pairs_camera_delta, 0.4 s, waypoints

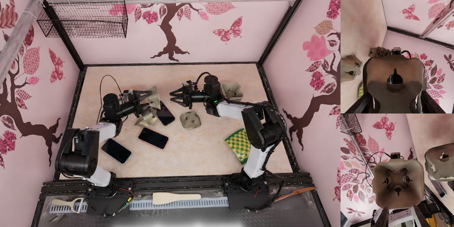R 12 -78 875, -99 0 12, 8 73 68, 29. L -95 -67 873, 84 -41 35, -4 -70 -71, 64. Camera 917, 0 -49 -87

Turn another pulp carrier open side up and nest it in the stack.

R: position x=-4 y=+4 z=+1 rotation rx=+1.3 ry=-1.8 rz=+0.4 grip=-1 | L: position x=+1 y=+0 z=+0 rotation rx=+0.2 ry=+0.1 rz=+0.2 grip=-4
